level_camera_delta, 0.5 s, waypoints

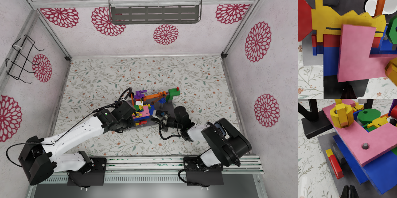R 10 829 272, -89 38 25, 27 0 96, 0. L -120 794 242, 19 95 25, 93 -26 26, 0. Camera 905, -1 90 44, 100 2 0

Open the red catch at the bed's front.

R500500500 L501507493512500502500
